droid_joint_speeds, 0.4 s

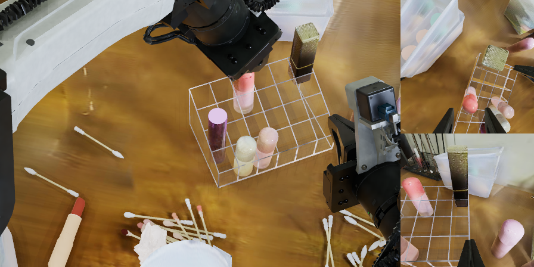R joints 9 123 41 65 -25 -7, 454 -82 47, 79 56 -26, 58 -82 1, 1. L joints -20 122 107 -50 7 15, 472 30 126, 35 -25 -90, -60 -80 -1, 36. Camera -14 -44 765, 50 13 -86, 25 -97 0

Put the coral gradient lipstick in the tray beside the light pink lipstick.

[0.00, 0.00, 0.01, -0.01, 0.00, 0.00, 1.00, 0.00, 0.11, 0.01, 0.00, 0.01, 0.00, 0.62]
